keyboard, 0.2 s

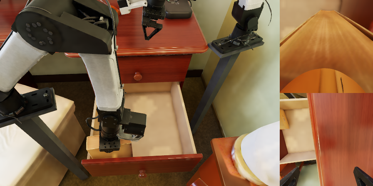R 29 344 564, -20 97 10, 4 -9 100, 94. L -115 621 249, -19 98 -2, 13 1 -99, 48. Camera 842, 0 79 62, 100 0 0

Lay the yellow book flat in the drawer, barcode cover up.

L> d5 r11 w6 i1 e1 x43
